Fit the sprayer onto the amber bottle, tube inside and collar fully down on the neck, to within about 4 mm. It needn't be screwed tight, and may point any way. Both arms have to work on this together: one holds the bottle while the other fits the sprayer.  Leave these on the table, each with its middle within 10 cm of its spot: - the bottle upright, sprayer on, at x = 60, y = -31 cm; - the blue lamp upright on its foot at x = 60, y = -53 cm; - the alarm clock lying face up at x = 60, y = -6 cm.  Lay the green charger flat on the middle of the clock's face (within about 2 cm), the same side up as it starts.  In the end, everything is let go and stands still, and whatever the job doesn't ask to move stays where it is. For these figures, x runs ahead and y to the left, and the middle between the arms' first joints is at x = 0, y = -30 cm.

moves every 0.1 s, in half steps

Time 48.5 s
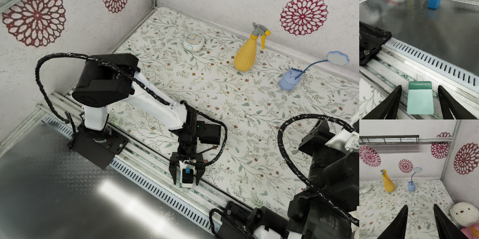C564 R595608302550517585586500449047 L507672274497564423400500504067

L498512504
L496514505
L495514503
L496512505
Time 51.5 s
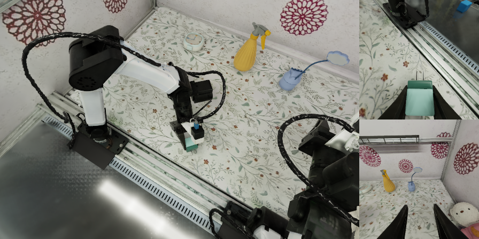C564 R595608302550517585586500449047 L512666308522566428408489461040

L520470667512440504490
L525464671513438502490
L525464674513438502490
L520466674513440502490
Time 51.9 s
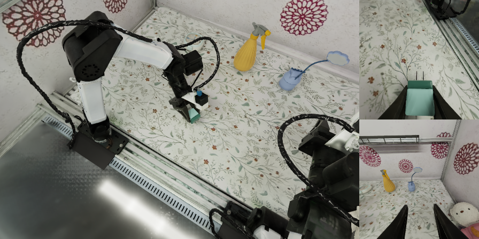C564 R595608302550517585586500449047 L515663335543569442427489433040

L518470675511440503490
L514478676508440502490
L512482677507440503490
L512480679509442499490
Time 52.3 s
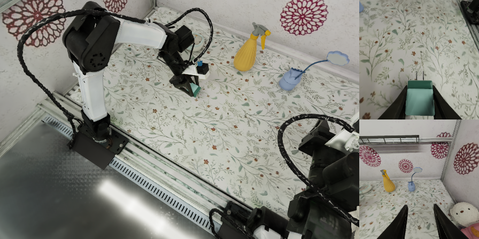C564 R595608302550517585586500449047 L516661362557571458452488413040

L515476685511442498490
L516474686511442496490
L515472689513442495490
L513472690512442493490
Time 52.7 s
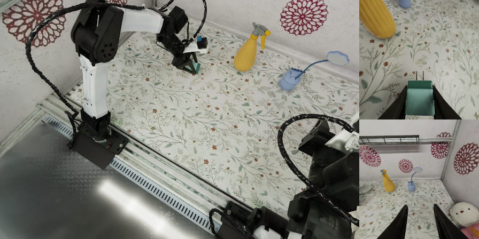C564 R595608302550517585586500449047 L518660389566571477478489403040

L513472693514440492490
L512472696514440489490
L510470697516440488490
L508470689516442488490
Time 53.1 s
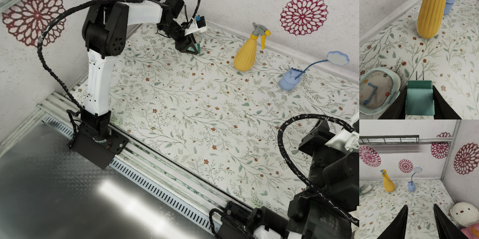C564 R595608302550517585586500449047 L519660416572570498506492401040

L506470678518444487490
L503492638517456490490
L503512603515468491490
L501516567515478494490
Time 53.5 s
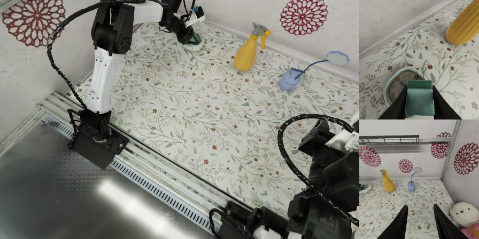C564 R595608302550517585586500449047 L520664432572568513524493403040

L503506552516486495490
L499496540514488496490
L496496533512490497490
L494496529511492498490
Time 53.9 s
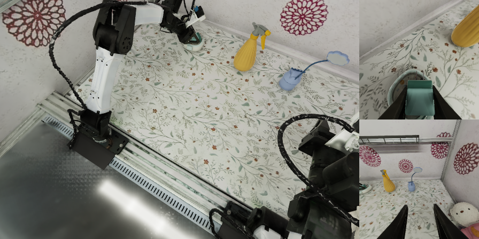C564 R595608302550517585586500449047 L521664435573566516526495404040

L495496526509492499490
L494496525509492499490
L494496525509492499490
L494496522507494500490
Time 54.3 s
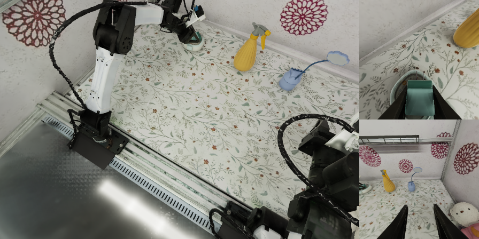C564 R595608302550517585586500449047 L521664436573565519528496404040

L493496516505496501490
L496496509
L499496505
L499496503
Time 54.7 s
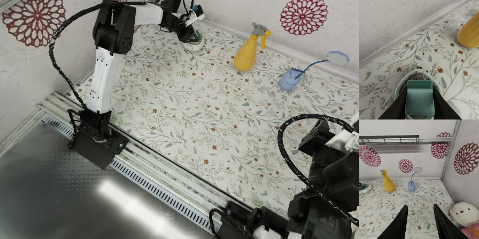C564 R595608302550517585586500449047 L520665438573566521529498404040

L501496502
L501496502
L501496502
L501496502
L501496502
L500496500
L502496499
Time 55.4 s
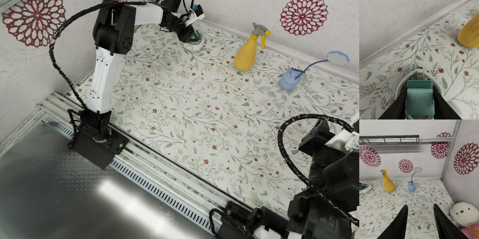C564 R595608302550517585586500449047 L520665438572566521529498404040

L502496499
L502496499
L502496499502500499519
L502496499502500499519
